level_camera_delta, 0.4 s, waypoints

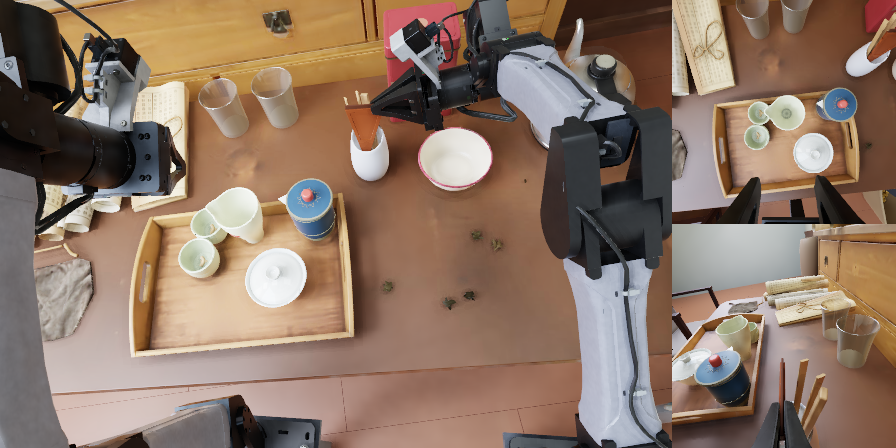R -15 553 476, -98 17 -3, -1 15 99, 5. L -259 402 287, 4 89 46, 100 -2 -6, 40. Camera 714, -13 89 45, 99 15 0

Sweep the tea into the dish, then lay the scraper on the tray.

R500400460545510494495 L500500500500500500499
